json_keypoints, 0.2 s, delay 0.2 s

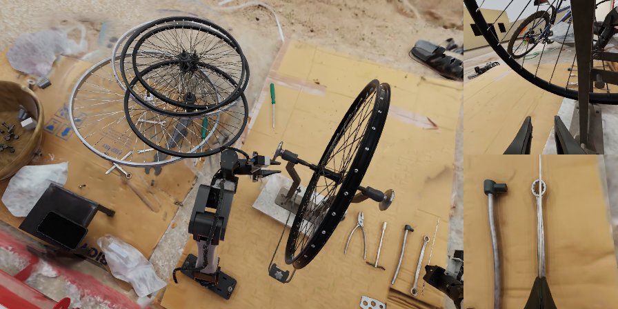R 384 -464 48, 48 12 -87, -3 -99 -16, 1. L 423 157 190, 45 -90 1, -88 -44 -16, 26. Camera 52 143 1040, 36 19 -91, 47 -88 0
{"right": {"points": [326.2, -479.2, 151.9, 384.3, -453.9, 49.5, 383.6, -475.0, 46.1]}, "left": {"points": [369.1, 264.1, 188.1, 402.2, 146.4, 186.0, 442.9, 166.8, 193.5]}}

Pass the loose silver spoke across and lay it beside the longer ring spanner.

{"right": {"points": [296.0, -504.9, 140.5, 349.8, -492.9, 33.4, 349.8, -512.9, 33.0]}, "left": {"points": [343.6, 266.7, 198.1, 377.6, 149.5, 190.3, 416.0, 168.8, 208.7]}}
